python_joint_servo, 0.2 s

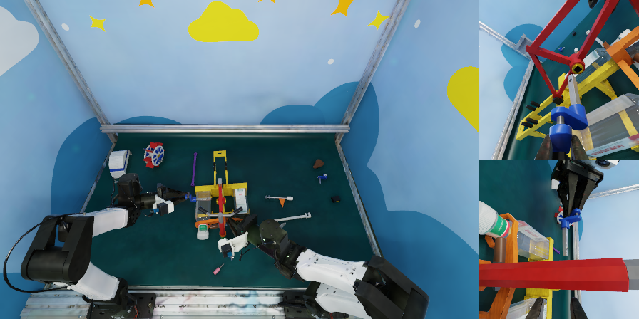R joints 51 66 16 37 -1 -77, 228 -36 147, 62 75 -24, 33 3 94, 22. L joints -3 92 35 28 71 77, 318 132 142, 25 -95 -17, -65 -3 -76, 15. Camera -99 -61 871, 63 -1 -78, -1 -100 0
right.servo_j([0.886, 1.146, 0.280, 0.644, -0.019, -1.350])
right.gripper.move(0.022)
left.servo_j([-0.049, 1.601, 0.612, 0.491, 1.238, 1.349])
left.gripper.move(0.015)

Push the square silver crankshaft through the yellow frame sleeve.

right.gripper.move(0.023)
left.servo_j([-0.080, 1.614, 0.580, 0.546, 1.199, 1.269])
left.gripper.move(0.000)
